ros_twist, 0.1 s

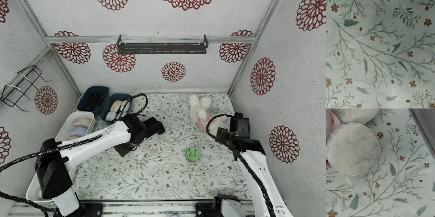R 284 -383 172, 57 -29 -77, -37 -92 7, 84. L 266 107 157, 32 39 -86, 75 -66 -2, 84. Camera -59 -62 796, 64 0 -77, -1 -100 0

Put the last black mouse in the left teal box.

right_twist: {linear: {x: -0.055, y: -0.118, z: 0.000}, angular: {x: 0.05, y: -0.12, z: -0.27}}
right_gripper: {position: 0.085}
left_twist: {linear: {x: 0.138, y: -0.238, z: 0.000}, angular: {x: -0.10, y: -0.12, z: -0.63}}
left_gripper: {position: 0.085}
